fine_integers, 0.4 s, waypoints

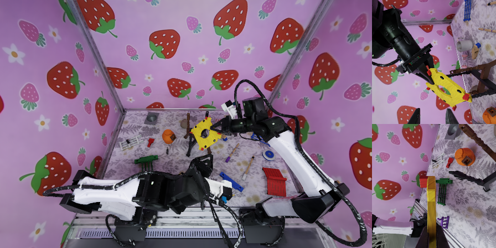R 288 -64 359, 29 82 -49, 28 -56 -78, 8. L 119 -22 394, 78 -56 -27, -18 21 -96, 27. Camera -124 55 882, 64 0 -77, 0 -100 -1
28762,-6360,35945,-21135,-1376,-4826,777,11897,-2167,39396,-9093,19186,-14034,2707

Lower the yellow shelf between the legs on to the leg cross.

29009,-8530,37110,-19269,497,-4844,0,11982,-5721,37629,-10109,16147,-15885,2610
